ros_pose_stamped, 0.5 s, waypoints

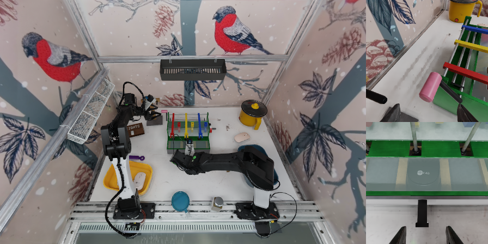R 268 25 72, 73 -1 -68, -1 -100 0, 44. L 528 225 179, 40 -83 -39, -91 -42 -2, 64. Camera -150 55 848, 66 1 -75, 0 -100 -1
right_pose: {position: {x: 0.2680, y: 0.0249, z: 0.0719}, orientation: {x: 0.917, y: -0.002, z: 0.398, w: 0.003}}
right_gripper: {position: 0.0443}
left_pose: {position: {x: 0.5277, y: 0.2252, z: 0.1791}, orientation: {x: 0.701, y: -0.454, z: 0.469, w: 0.287}}
left_gripper: {position: 0.0637}

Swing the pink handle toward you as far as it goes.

right_pose: {position: {x: 0.2682, y: 0.0253, z: 0.0721}, orientation: {x: 0.917, y: -0.003, z: 0.398, w: 0.002}}
right_gripper: {position: 0.0440}
left_pose: {position: {x: 0.5229, y: 0.2233, z: 0.1746}, orientation: {x: 0.698, y: -0.452, z: 0.462, w: 0.307}}
left_gripper: {position: 0.0641}
